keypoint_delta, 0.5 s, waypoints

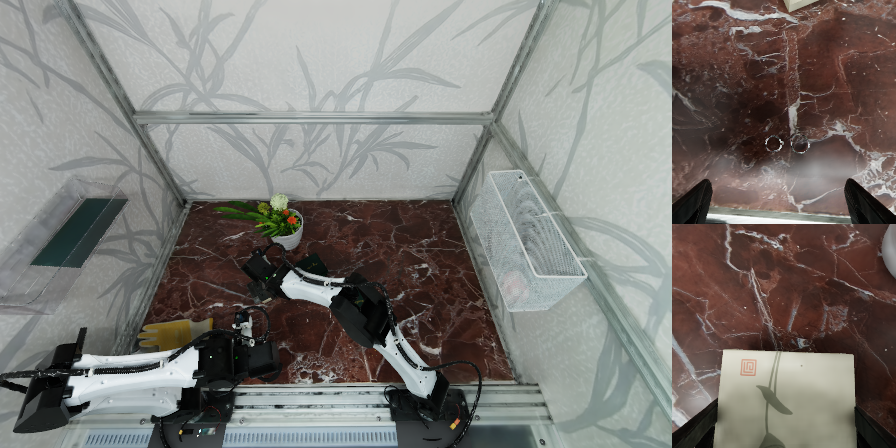R -215 869 455, -30 84 46, 85 1 53, 87. L -222 829 224, -2 90 43, 99 -4 13, 95. Camera 905, 0 77 63, 100 0 0

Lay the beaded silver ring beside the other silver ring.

R503501500508502502501499497 L500500500504500501495500499
